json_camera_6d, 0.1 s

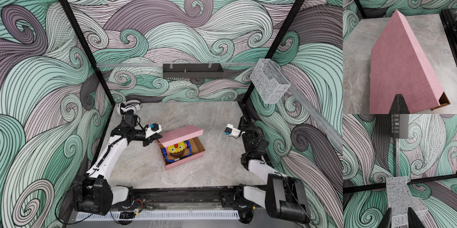R 406 23 782, 1 -89 45, -2 -45 -89, 20. L -62 125 759, 86 16 49, 15 83 -54, 0. Camera 890, -1 -65 -76
{"right": {"position": [0.406, 0.023, 0.782], "rotation": [-1.000, 0.003, 0.026, -0.025, -0.454, -0.891], "gripper": 0.020}, "left": {"position": [-0.062, 0.125, 0.759], "rotation": [0.488, -0.536, -0.689, 0.152, 0.829, -0.538], "gripper": 0.000}}

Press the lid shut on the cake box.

{"right": {"position": [0.406, 0.023, 0.782], "rotation": [-1.000, 0.002, 0.027, -0.025, -0.454, -0.890], "gripper": 0.020}, "left": {"position": [-0.051, 0.138, 0.770], "rotation": [0.484, -0.657, -0.578, 0.201, 0.726, -0.657], "gripper": 0.000}}
